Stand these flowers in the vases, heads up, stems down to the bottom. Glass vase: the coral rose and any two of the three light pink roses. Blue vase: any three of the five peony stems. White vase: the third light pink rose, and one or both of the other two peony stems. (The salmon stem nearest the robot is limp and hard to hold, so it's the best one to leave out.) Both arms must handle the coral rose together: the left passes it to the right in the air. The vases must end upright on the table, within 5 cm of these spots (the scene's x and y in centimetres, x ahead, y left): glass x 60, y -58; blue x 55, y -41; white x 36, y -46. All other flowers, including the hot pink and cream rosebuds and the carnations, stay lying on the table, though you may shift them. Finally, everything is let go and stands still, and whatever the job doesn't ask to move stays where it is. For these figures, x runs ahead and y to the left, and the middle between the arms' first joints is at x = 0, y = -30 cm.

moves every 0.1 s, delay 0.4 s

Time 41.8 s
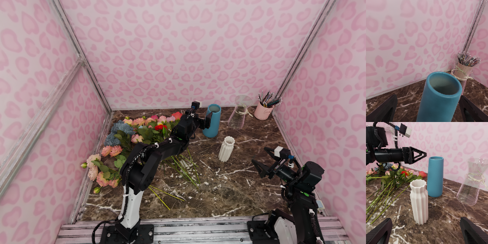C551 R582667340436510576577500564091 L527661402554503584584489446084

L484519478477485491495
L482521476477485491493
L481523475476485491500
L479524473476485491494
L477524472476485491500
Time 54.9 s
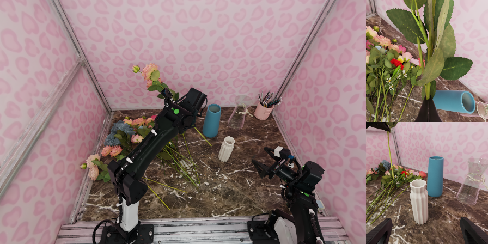C551 R582667340436510576577500564091 L495635383482555582579459545000

L543448523525521504500
L545447521525522504500
L545447519525523503500
L544448517526524503500
L542450514526524503500
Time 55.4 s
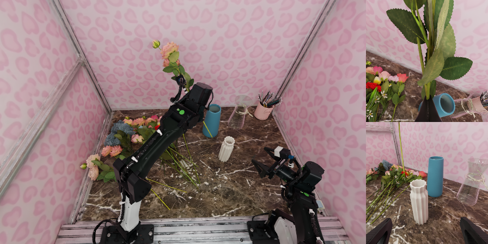C551 R582667340436510576577500564091 L508623392496535594591463518000

L540451512526524504500
L538452510527524503500
L534453509527523503500
L523459506523518501500
L521460504522518500500
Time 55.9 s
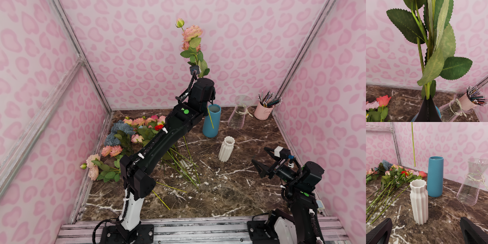C551 R582667340436510576577500564091 L521614399516517597595472489000

L519462501522518500500
L518463501522517500500
L516466500521516500500
L516468499520515499500
L515468498519515499500
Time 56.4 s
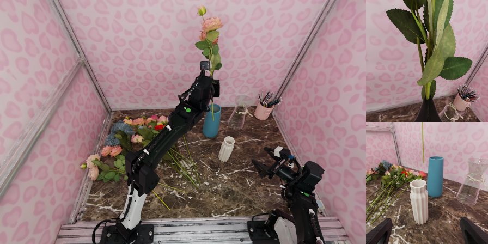C551 R582667340436510576577500564091 L531609403535503594593484466000

L512467497519514498500
L510467496518513498500
L509468495518512498500
L507468495516510497500
L504469495515507496500
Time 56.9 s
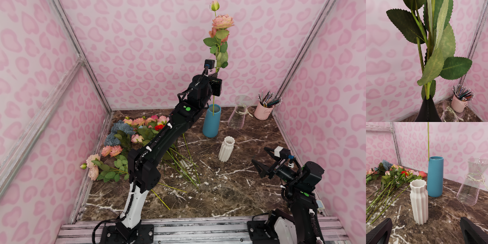C551 R582667340436510576577500564091 L536607405548495588588494452000

L500469496514505495500
L498469496513504495500
L497469497513504495500
L497470497513503494500
L496470497512502494500
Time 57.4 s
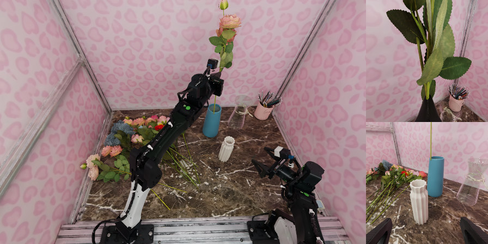C551 R582667340436510576577500564091 L539606405555493583583499444000

L496472497511501494500
L497477497509501495500
L498481497507500496500
L501490497503501497500
L503498497
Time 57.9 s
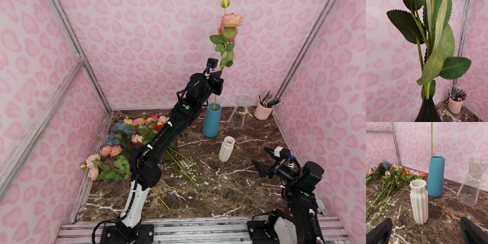C551 R582667340436510576577500564091 L540604405558490581581501442000

L504504498
L504507499
L504507499
L503507500
L502507501
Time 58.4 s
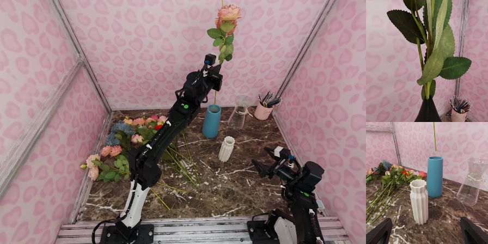C551 R582667340436510576577500564091 L538597405557479579582503442000

L502507501
L501505501
L501504501
L500503501
hold
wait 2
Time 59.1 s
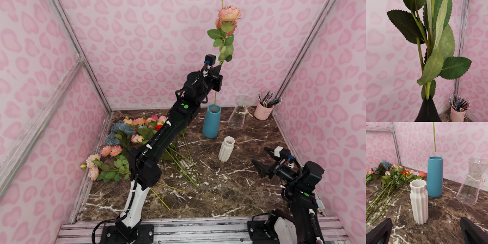C551 R582667340436510576577500564091 L538598405557480580581502442000

L498508500502500500500
L495515500503499500500
L496523502502499500500
L494509500504500498500
L492493498506500495500
L492493499506499494500
L492505502503499495500
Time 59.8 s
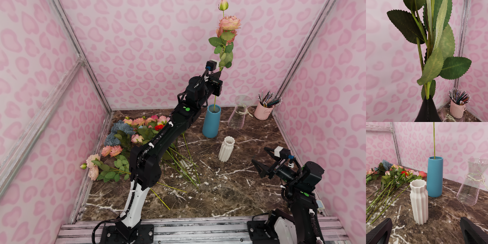C551 R582667340436510576577500564091 L539606407558485580581502442000

L493514503501499496500
L493507503502499496500
L494510503501499497500
L495514504501499497500
L495518504500499498500
